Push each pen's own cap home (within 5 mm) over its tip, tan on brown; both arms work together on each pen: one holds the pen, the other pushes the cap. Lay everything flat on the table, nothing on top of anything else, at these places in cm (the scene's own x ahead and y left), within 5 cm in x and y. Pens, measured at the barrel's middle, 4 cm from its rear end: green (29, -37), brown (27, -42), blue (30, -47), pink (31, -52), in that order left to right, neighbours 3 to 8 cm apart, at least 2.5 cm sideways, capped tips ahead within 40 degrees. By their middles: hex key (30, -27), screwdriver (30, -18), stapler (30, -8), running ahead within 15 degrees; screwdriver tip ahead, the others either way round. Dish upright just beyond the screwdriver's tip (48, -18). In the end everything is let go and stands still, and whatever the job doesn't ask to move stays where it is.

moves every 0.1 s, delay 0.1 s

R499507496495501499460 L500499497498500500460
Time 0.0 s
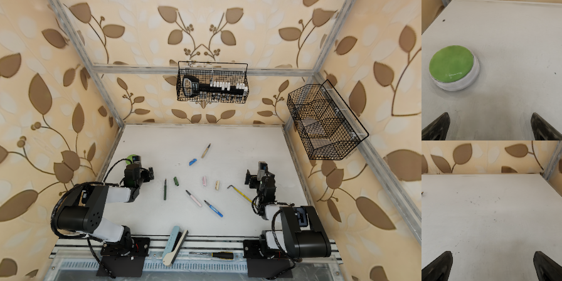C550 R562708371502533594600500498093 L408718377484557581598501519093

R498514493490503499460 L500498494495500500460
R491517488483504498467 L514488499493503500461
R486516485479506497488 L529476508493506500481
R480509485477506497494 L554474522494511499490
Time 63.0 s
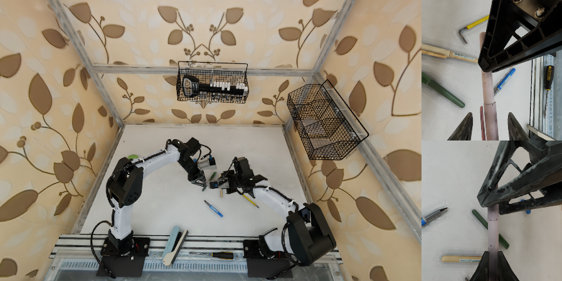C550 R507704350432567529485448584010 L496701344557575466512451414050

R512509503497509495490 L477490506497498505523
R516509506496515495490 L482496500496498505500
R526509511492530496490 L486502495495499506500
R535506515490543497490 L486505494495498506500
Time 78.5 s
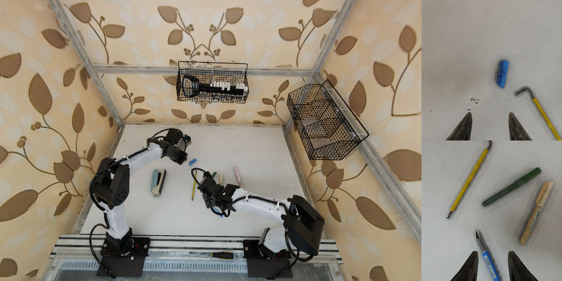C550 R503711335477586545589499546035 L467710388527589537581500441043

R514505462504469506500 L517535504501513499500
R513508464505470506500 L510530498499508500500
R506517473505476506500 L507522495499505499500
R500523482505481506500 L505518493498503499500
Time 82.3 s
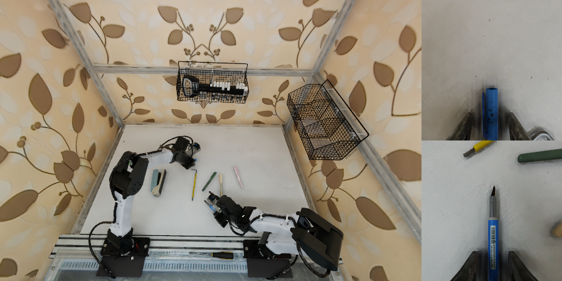C550 R507729322453580538564500577035 L476728392534587535571500430043

R503503497 L499504498
R503503498499500498464 L498504498498500502460
R503504498499500498464 L499505498498500501460
R500500500500500500484 L500500500500500500478
R500500500500500500490 L500500500500500500484
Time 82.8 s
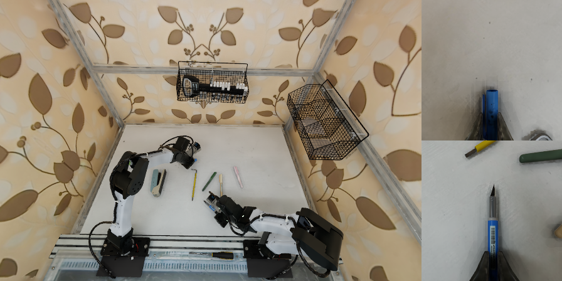C550 R507729322453580538563501577010 L476728392534587535571500430017

R500500500500500500490 L500500500500500500484
R500500500500500500490 L500500500500500500484
R502503499500500499490 L498503496498500501490
R504506498500501498490 L496505492495500502490
R510501494497501495490 L494497490494500503490
R516497489495500491490 L493487489494500503490
R517477486491498494490 L498464486497506504490
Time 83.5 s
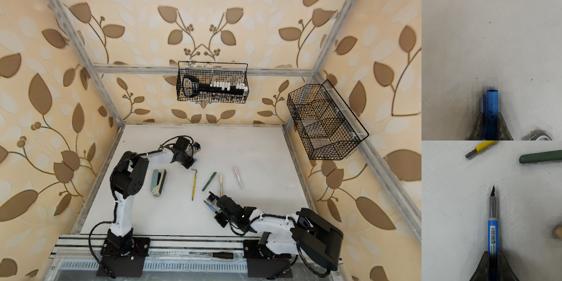C550 R508729322453580537563501577010 L476728392534588534571500430017

R513456486488496499490 L504440484502511504490
R509446492484492510490 L518434468511529505490
R506445497482489519490 L531430456521545505490
R514460498480488521490 L539437446528557503490
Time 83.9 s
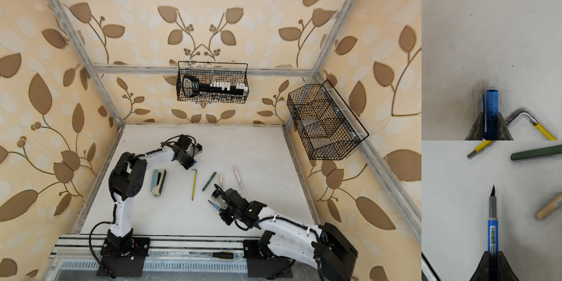C550 R513718321453583529564510576010 L478722385531591529561504421016

R515469496480486521490 L541451440530563502490
R515470500482484521490 L540461441531564498490
R515469506484484520490 L540463443532565494490
R512471513491484518490 L537461452530558491490
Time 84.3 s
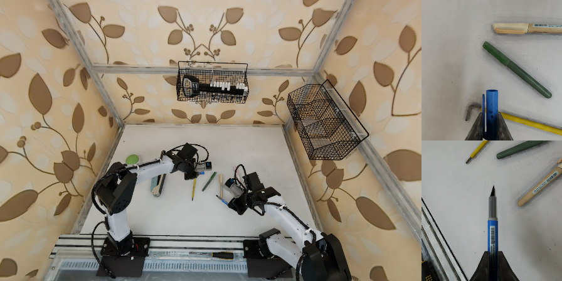C550 R523712324440579510560537571010 L488715363543588523505523403016

R509475517497485516490 L535460459529552489490
R499477511502487513490 L530462472522538488490
R492480509503490510490 L526466480516526489490
R490482503503492508490 L519468491511515490490
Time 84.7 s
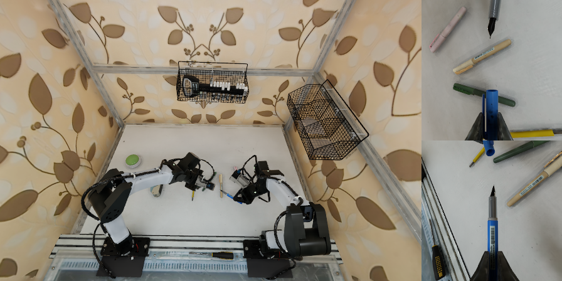C550 R528710330432574497550549571010 L496713350554583514462539416016

R491484502502495506490 L512470496508509491490
R492485501502497506490 L508471500506506491490
R492486501502498505490 L506471501506504491490
R493486502502498505490 L506471501505503491490
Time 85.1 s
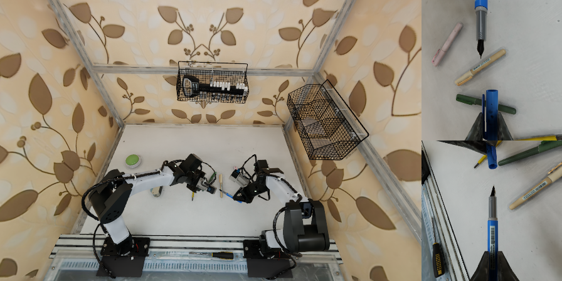C550 R527709330431572495547549574010 L498713348556582513456543421017

R493486502502498505490 L506472501505503492490
R494488502502498504490 L505474501504502492490
R495492501501499503490 L504481501503502494490
R497495499 L502490501502501497490
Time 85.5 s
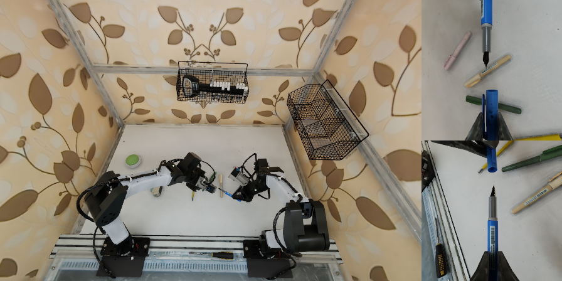C550 R526706331429570495544550575010 L500707348561578514457548424017

R499497499
L499502501
L499502501
L499502501
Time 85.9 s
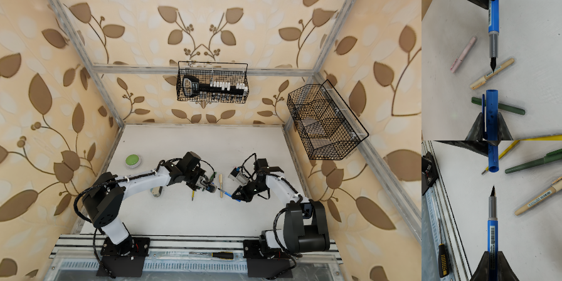C550 R526705330428569495543551575010 L501705348563576514457550425017

L499502501
L499502500
L499502500
L499502500
L499502500
L499502500
L502501499499500500490
L505500497499501498490
L507500495
L509500494
L508500494
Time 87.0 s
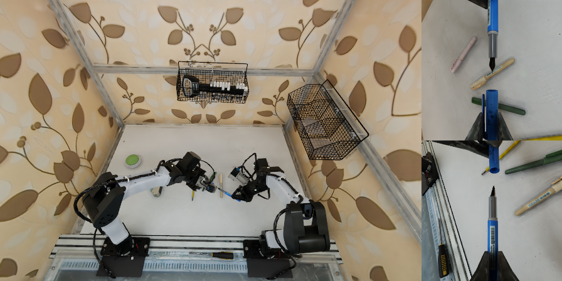C550 R526705331428569495543550575010 L501705348563576515457550425017

L507500495
L505501497
L503501498
L503501498
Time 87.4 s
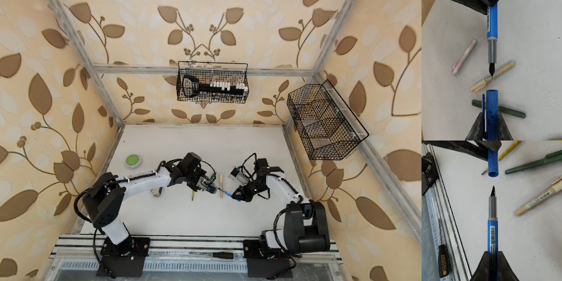C550 R526705331428569495543550575010 L502705347564576514457551425017

L503501498
L503501498
L503501498
L502502499
hold
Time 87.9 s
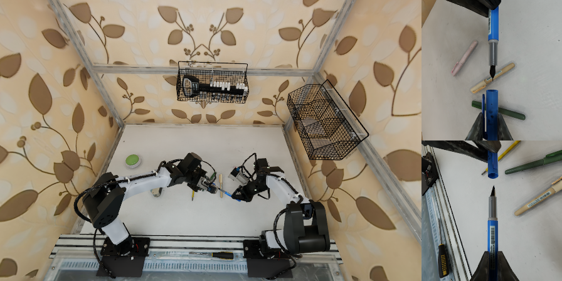C550 R526705331428569495543550575010 L502705347564575514458550425017

hold
hold
hold
hold
hold
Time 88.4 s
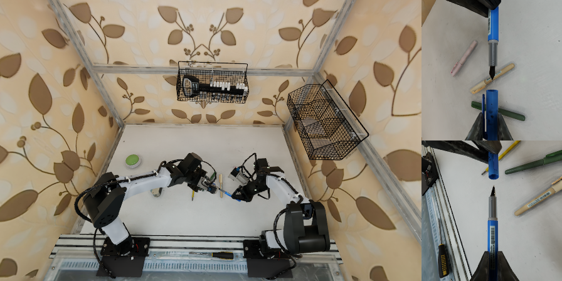C550 R526705331428569495543550575010 L503705347564575514458550424017

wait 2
L504498498499501499490
L507498496
L510498495
L512496495
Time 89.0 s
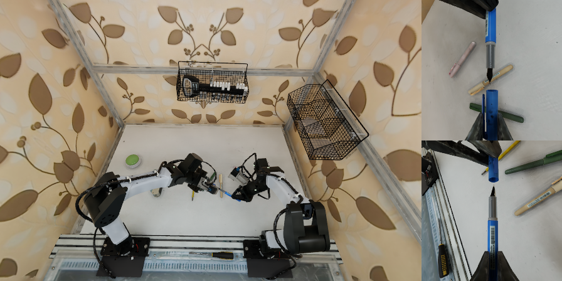C550 R526705330428569495543551575010 L503706346564576512457549424017

L517495493
R499500502 L520496491501499500490
R499500502 L523497489
R499500502 L525497488
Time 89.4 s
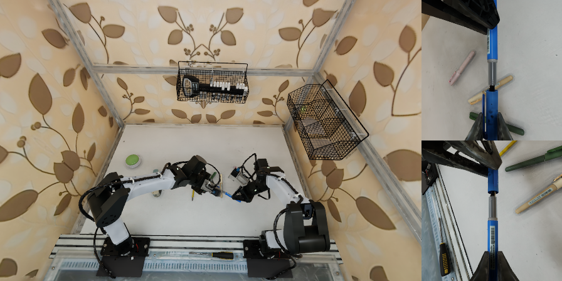C550 R526705330428570494544551574010 L508706343565575512457549424017

R489499511503500501490 L527497487
R479499519504500501490 L529497486
R473499520503500501490 L527497486
R468496520500500503490 L534493481500501498490
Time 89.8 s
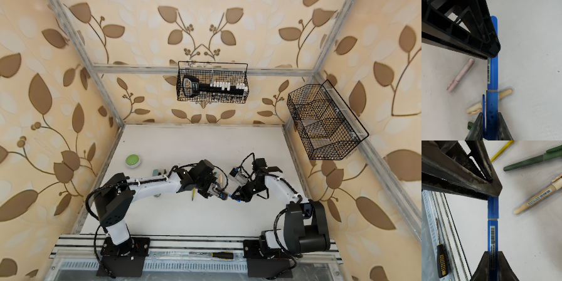C550 R525707331431572494545549574010 L513708340562577514458547423017

R472492517501500506490 L535487480501504494490
R475487518504500509490 L537479481502507490490
R492483510507499512490 L522474491502509487490
R509482501509499513490 L507472501502509486490
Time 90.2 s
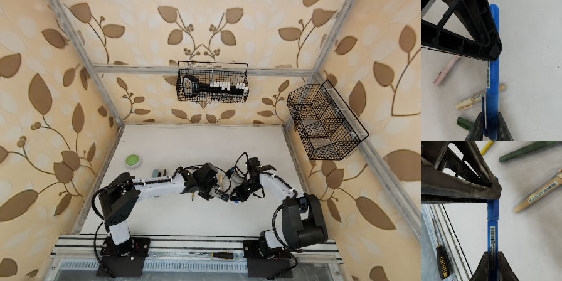C550 R523710330436577490550551570010 L512712340554583517458543420017

R508482501509498513490 L508472500502510486490
R502485499508496511490 L505476497501508489490
R495493498505495508490 L499485493499505495490
R494496497503496506490 L498489493499504497490
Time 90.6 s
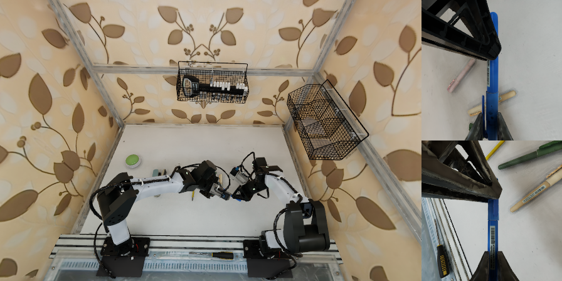C550 R526707331432573495548550572010 L515708341562577515458549424017

R494496497503496506490 L498490493499504497490
R494496497503496506490 L498489493499504497490
R495497498503496506490 L499490493499504497490
R496497498502497504490 L500492495499503498490
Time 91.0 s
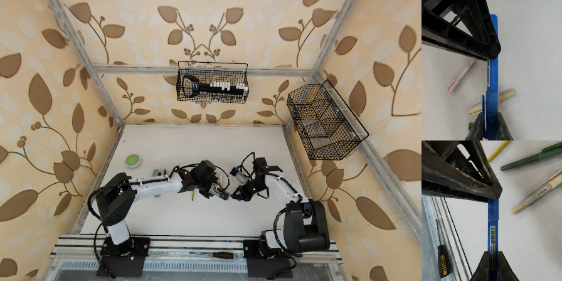C550 R526706331430572495546550573010 L515707340563576514458549423017

R497499499501498503490 L501494497500502498490
L502496498
L502497498
L503498499
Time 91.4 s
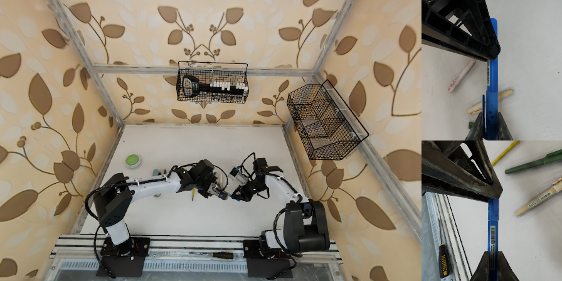C550 R525705331428569495543551575010 L514706340564576513458548423017

L503498499
L503498499
L503498499
L503498500
L503498500
L503498500
L502498500
L502498500
L502498500
L502498500
L502498500500501499526
L502498500500501499526
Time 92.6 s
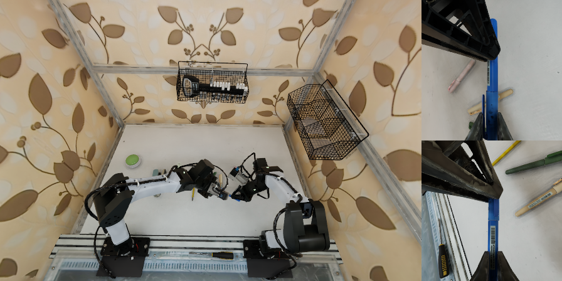C550 R525705331428569495543550575010 L514706340564576513458549424018

L501498500500500500521
R503503496497501497490 L493503506501496503500
R505503495497501496490 L483500508501494506500
R505503495497501496490 L476495506500494507500
